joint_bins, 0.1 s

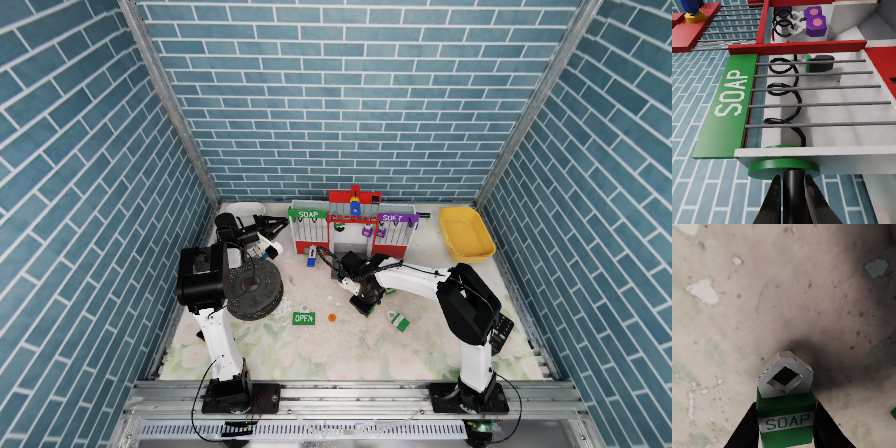R joints 46 114 77 -52 1 -2, 255 -42 25, 3 1 -100, 74 -67 2, 36. L joints 11 122 65 56 75 91, 483 226 176, 43 -90 0, 1 1 -100, 17. Camera -126 60 893, 64 -1 -77, 0 -100 1

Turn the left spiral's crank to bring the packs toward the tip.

128 128 128 128 128 127 0 128 128 128 128 128 128 31
